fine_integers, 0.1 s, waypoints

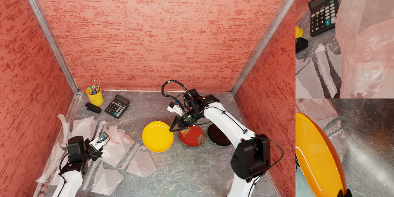R 331 -66 173, -12 63 -76, 45 -65 -61, 3. L 302 301 96, 78 -22 -59, -53 -72 -44, 19. Camera -64 66 870, 65 -1 -76, 0 -100 2
33050,-6643,17289,-23599,-6186,-561,323,30165,30100,9634,-24471,11014,-13524,1854

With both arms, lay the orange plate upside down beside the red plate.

32967,-6688,17273,-23605,-6281,-601,0,27144,31088,14422,-23588,11051,-14089,1908
